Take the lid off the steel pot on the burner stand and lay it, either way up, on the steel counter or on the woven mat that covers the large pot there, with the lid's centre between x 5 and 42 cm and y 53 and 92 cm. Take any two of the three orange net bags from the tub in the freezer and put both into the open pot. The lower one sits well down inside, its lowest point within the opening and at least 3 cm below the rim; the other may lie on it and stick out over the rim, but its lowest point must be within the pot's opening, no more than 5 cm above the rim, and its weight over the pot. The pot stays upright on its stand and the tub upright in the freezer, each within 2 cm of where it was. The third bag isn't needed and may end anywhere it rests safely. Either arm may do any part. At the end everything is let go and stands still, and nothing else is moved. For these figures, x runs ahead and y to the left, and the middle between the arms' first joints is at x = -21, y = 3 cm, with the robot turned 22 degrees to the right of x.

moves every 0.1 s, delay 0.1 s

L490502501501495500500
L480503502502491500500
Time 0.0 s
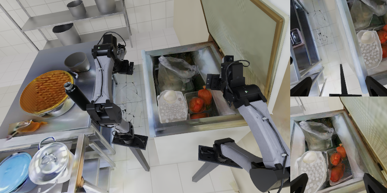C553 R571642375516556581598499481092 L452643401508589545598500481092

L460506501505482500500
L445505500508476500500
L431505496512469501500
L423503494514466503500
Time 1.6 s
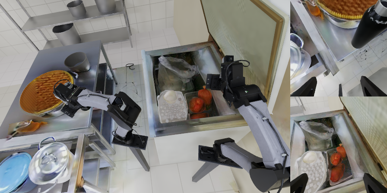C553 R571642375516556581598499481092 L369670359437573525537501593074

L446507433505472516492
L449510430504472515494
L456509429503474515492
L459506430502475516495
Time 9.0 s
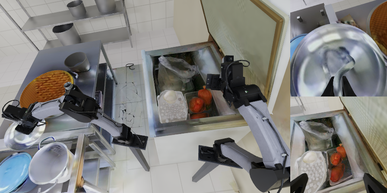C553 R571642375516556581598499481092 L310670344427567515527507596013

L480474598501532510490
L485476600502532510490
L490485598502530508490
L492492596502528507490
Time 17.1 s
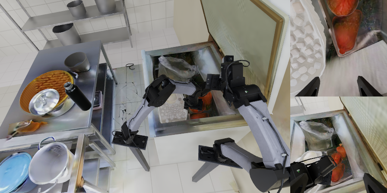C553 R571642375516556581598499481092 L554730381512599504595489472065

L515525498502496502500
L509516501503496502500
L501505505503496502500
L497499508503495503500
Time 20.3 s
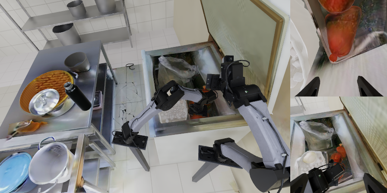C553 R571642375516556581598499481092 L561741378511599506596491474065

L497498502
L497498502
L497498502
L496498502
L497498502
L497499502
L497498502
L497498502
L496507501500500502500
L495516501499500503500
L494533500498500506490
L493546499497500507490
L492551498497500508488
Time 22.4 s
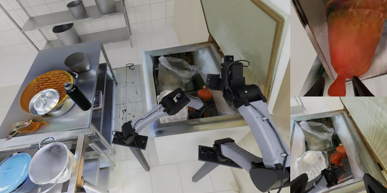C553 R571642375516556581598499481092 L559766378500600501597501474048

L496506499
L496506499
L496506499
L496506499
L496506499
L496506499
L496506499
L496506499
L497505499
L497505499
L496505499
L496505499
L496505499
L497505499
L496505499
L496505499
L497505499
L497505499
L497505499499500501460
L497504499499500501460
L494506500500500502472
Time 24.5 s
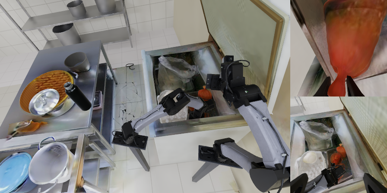C553 R571642375516556581598499481092 L560766377501600500597499474026

L494505501501500502479
L493505501501500503480
L493505501501500503480
L493505501501500503480
L499497505502500501490
L505488508504500499490
L511477511504501495490
L517467514505502492490
L523451517504503489490
L529436519504505485490
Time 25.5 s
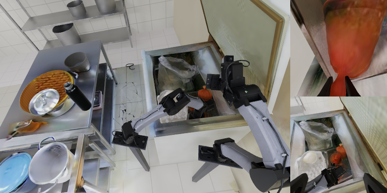C553 R571642375516556581598499481092 L560766377501600500596499474021

L533418522504507481490
L538401523505507477490
L542381526506507473490
L545366529509508469490
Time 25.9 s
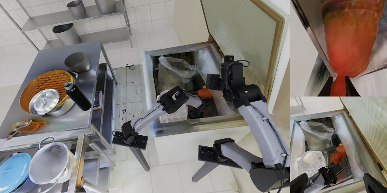C553 R571642375516556581598499481092 L558760378504600497595495469020

L543355534512508467490
L540349538514509466490
L533343544519511466490
L527337550523512465490
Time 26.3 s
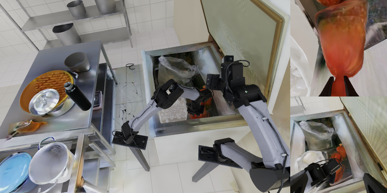C553 R571642375516556581598499481092 L559739381515599494591484462017

L518331554527513465490
L514326558531512464490
L506326553532512466490
L497331543530511470490
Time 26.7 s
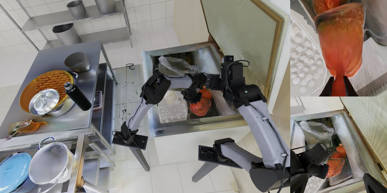C553 R571642375516556581598499481092 L554711394527596506586479453017

L487339532528510474490
L479344525526508477490
L472345524527506478490
L468340526529504477490
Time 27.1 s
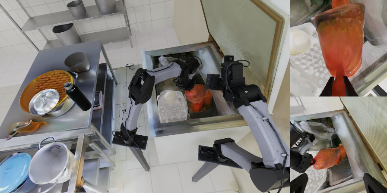C553 R571642375516556581598499481092 L542691399528595511584482449017

L459342527532504478490
L451348527535504479490
L439364522536505483490
L430381517535505487490
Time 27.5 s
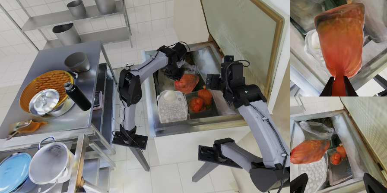C553 R571642375516556581598499481092 L524670405526595519584487448017

L424401508534507492490
L422419501533508496490
L421434493531509500490
L423442489529510503490
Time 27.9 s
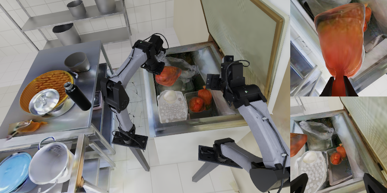C553 R571642375516556581598499481092 L491657405517594529585501447017

L425451489526510506490
L425457491525510508490
L424469493520509509490
L424479494515509511490
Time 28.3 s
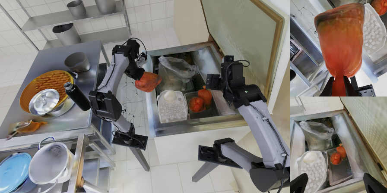C553 R571642375516556581598499481092 L461658398504596526583511445017

L427489494510509510490
L433496493506509509490
L446496492505510505490
L457497494505510503490
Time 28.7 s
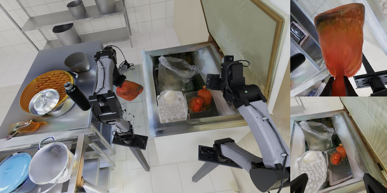C553 R571642375516556581598499481092 L434665392493599514583513445017

L473495498506510500490
L483493500508509499490
L496486505511509499490
L503482508514507499490
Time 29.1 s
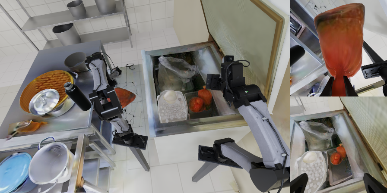C553 R571642375516556581598499481092 L425669388493600506581509442017

L507481510515506499490
L508481511515504499490
L508480511515503499490
L507479512515503499490
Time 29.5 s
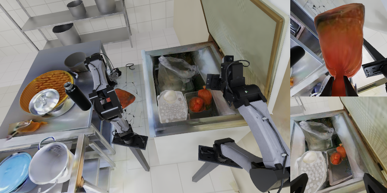C553 R571642375516556581598499481092 L424669387494600505579508439017

L507479512515503499490
L507479512515503499490
L507479512515503499490
L507479512515503499490
L507479511515502499490
L508479511515502498490
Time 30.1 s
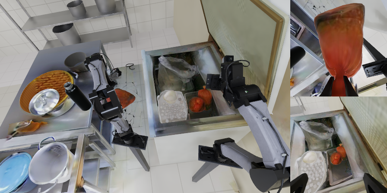C553 R571642375516556581598499481092 L424669387493600505579508439017

L508479510515502498490
L500500500500500500490
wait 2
L502493499504500500490
L503488500506500500490
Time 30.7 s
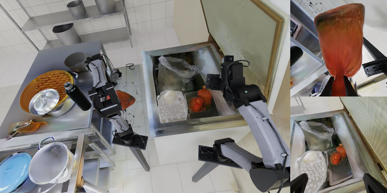C553 R571642375516556581598499481092 L423672388494600500579505438017

L503488501507500500490
L503488501507500500490
L503491501505500500490
L501497501502500500490
L500500501501500500490
hold
L501498501
L501496501
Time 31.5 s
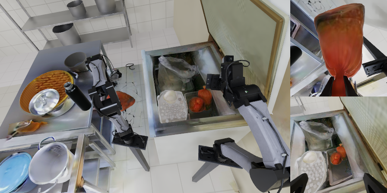C553 R571642375516556581598499481092 L423674388494600498579504438017

L502494501503500500490
L502495501503500500490
L502495500
L502494500503500500490
L502494500503500500490
L502494500503500500490
L502494500503500500490
L502494500503500500490
L502494501503500500490
L502495500
L502495500
L496491501505496500490
L490486501508491501490
L478480495511482502490
L470473491514474504490
L462464486518468506490
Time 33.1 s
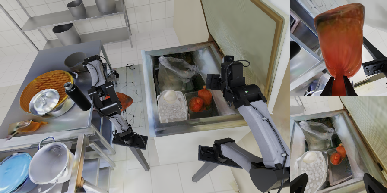C553 R571642375516556581598499481092 L417673385494600498587505450017

L459458484520464508490
L457455481521462510490
L458455479520461510490
L460458476519461510490
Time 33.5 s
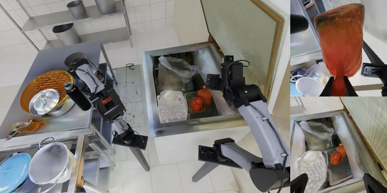C553 R571642375516556581598499481092 L405666377487599505598513483017

L460459475518461510490
L460461474518461511490
L460460473518460513490
L459461473518460514490
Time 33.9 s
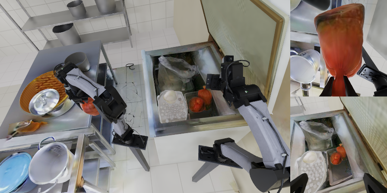C553 R571642375516556581598499481092 L392660363480598505594517531017

L457461472517460515490
L456463471516460515490
L453466470515459515490
L452470468514459515490
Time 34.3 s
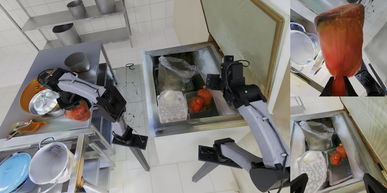C553 R571642375516556581598499481092 L384655350474597503571517568017

L450475466513459514490
L450476462512459515490
L450474458511459516490
L451474454510459517490
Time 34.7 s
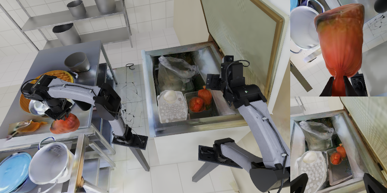C553 R571642375516556581598499481092 L375654335475597497536513592017

L451474451509459518490
L450478446508458517490
L448482441507458515490
L446503447505465508490
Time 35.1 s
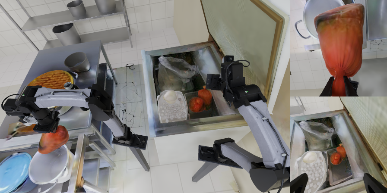C553 R571642375516556581598499481092 L367654318477597492494507600017

L446522455504472502490
L453538472503484497490
L458545485502492495490
L463542491501496498490
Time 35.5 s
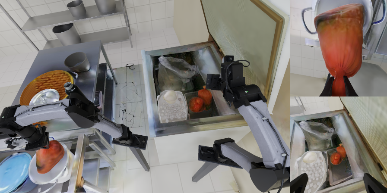C553 R571642375516556581598499481092 L358671307495600493473505596017

L463537492500498502490
L465545493500498501490
L470552493500499499490
L475549494500499500490
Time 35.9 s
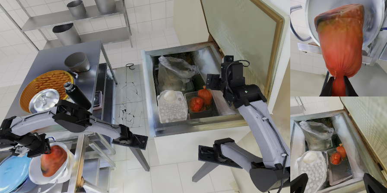C553 R571642375516556581598499481092 L350683306499600494472505596017

L478545495500499500490
L484542496500499499490
L490541497500499498490
L496537498500499498490
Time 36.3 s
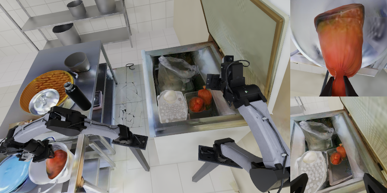C553 R571642375516556581598499481092 L345701305503600496472505596017

L500532499500499497490
L502519499
L504515500
L504515500
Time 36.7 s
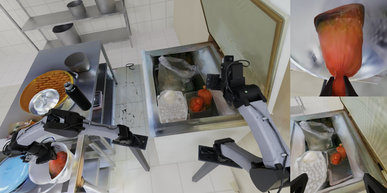C553 R571642375516556581598499481092 L344705305504600496472505596017

L504515500
L504515500
L504515500
L504515500
L503514499
L503514500500499497490
L503514499500499497490
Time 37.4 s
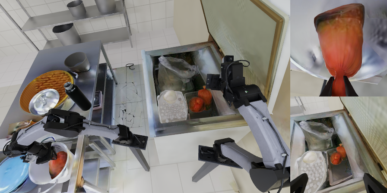C553 R571642375516556581598499481092 L344705305503600496472505596017

L503514499500499497490
L503514499500499497490
L503514500500499497490
L503513500500499497537
L503511500500499497537
L504501500500499498530
L506487500
L508462502500500500509
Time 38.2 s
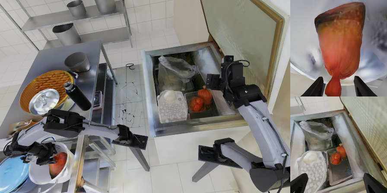C553 R571642375516556581598499481092 L343707304502600496471504596055

L508439503500501502507
L515424523500506505508
L523417545500512507505
L537432569501520506500
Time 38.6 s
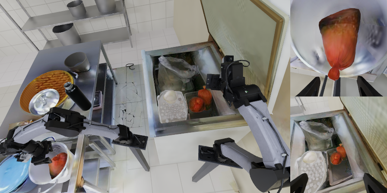C553 R571642375516556581598499481092 L342692307495600495473504596066

L545456585501526504500
L554479586502528502500
L552486579502529504500
L550484573503529508500
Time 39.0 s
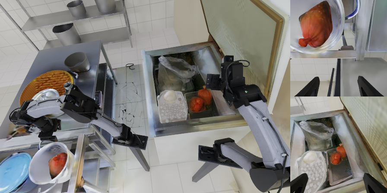C553 R571642375516556581598499481092 L358683335492600497501503600066

L548479572504531511500
L551480570504532511500
L554484569505533510500
L558489566505535508500
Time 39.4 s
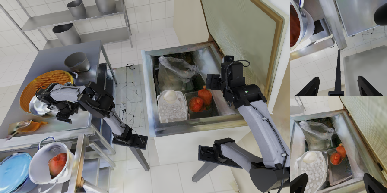C553 R571642375516556581598499481092 L375679359483598505534501594066

L561491563505536507500
L563493560505536506500
L566494557505536505500
L570496552505537504500
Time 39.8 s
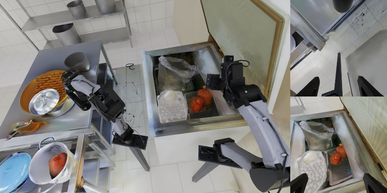C553 R571642375516556581598499481092 L396679380482597515568501574066

L572497548505537503500
L576498540505537502500
L579499535505537502500
L583500527505537501500
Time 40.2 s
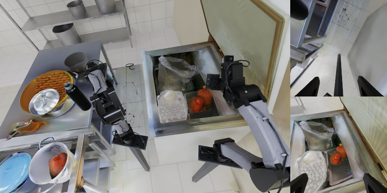C553 R571642375516556581598499481092 L421681396489597524592501540066

L584499521506537501500
L585501516506536500500
L585503514507536500500
L586506512507534499500
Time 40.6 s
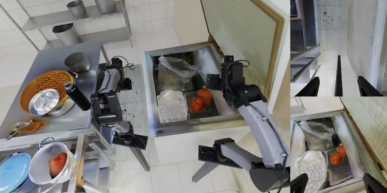C553 R571642375516556581598499481092 L450684402500596529600501500066

L585510512507533499500
L585515513507531498500
L585520513506529498500
L586521514507526497500
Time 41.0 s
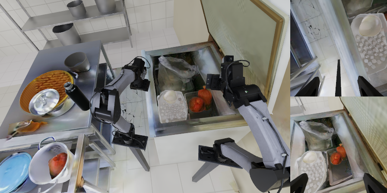C553 R571642375516556581598499481092 L478689404511594531594501465066

L587521515508525496500
L588519515508523495500
L591514515509522493500
L595510513510521492500
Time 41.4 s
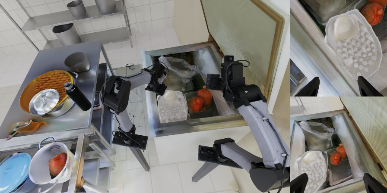C553 R571642375516556581598499481092 L504701405519594528582501442066

L596510509511520491500
L594518506510519491500
L590524505509517491500
L585533510508514492500
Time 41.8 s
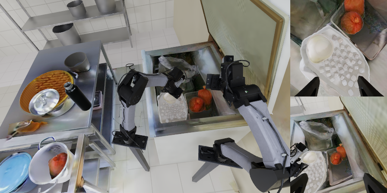C553 R571642375516556581598499481092 L531712404529591528568500427066

L583538514508512491500
L576542521508509491500
L569545524508507491500
L559538525507505492500
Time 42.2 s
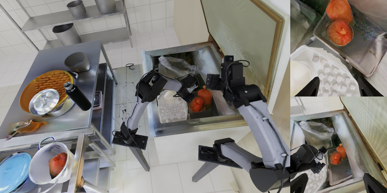C553 R571642375516556581598499481092 L552731408535589528562500421066

L552532523507504493500
L542519518506504494500
L535512513506504494500
L524503508505503496500
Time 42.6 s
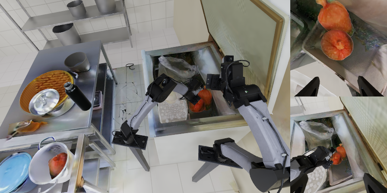C553 R571642375516556581598499481092 L563742414539587530561500420066

L517498505504503497500
L514495503503503498500
L513495503503503498500
L512495502503503498500
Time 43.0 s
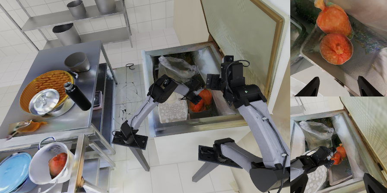C553 R571642375516556581598499481092 L565743415541586530561500420066

L510497501503503499500
L510498501503503499500
L510498501503503499500
L510498501503503499500
L510497501503503499500
L510497501503503499500
L509498501502502499500
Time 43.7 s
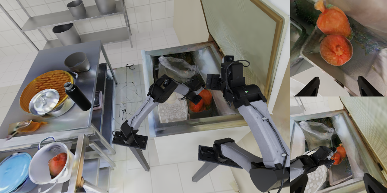C553 R571642375516556581598499481092 L565742415541586531560500420066

L508498501502502499500
L508498501502502499500
L507499501
L507499501
L507499501
L507499501
L507499501
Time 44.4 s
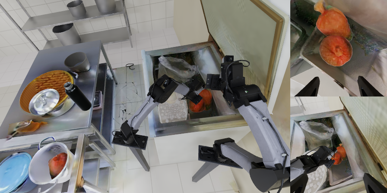C553 R571642375516556581598499481092 L566742415542586531560500420066

L506499500
L504498500
L502498500
L501499501
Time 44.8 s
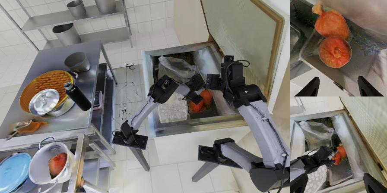C553 R571642375516556581598499481092 L567742415542585531558500419066

L501499501
L501499501
L501499501
L501499501
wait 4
L503508503
L507516506
L511531509500500500489
L512542511499499501489
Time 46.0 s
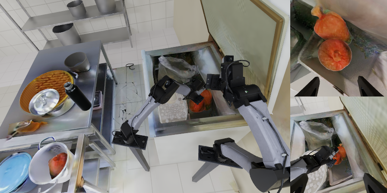C553 R571642375516556581598499481092 L570745416543584532558500419064

L513546512500499500487
L513544513500499500493
L510534512500499499495
L509525511
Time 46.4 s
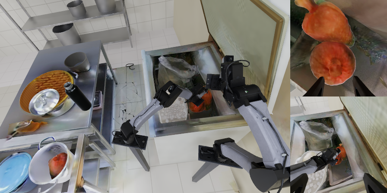C553 R571642375516556581598499481092 L576762420544584532558500419049

L504518509500499499500
L502516508
L498512504
L496508502
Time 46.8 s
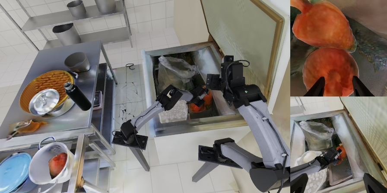C553 R571642375516556581598499481092 L579766422546582533558500419048

L494505500
L494503501
L493503501
L492504501
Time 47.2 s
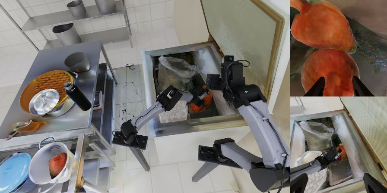C553 R571642375516556581598499481092 L579767423547582533558500419048

L492504500
L493505500
L493504500
L493504500
L493505500
L492505500
L492505500
L490505500498499503500
L487505500498498503500
L487505500498499503460
L488505499498499503460
L490503498497499502473
L491503497497500502481
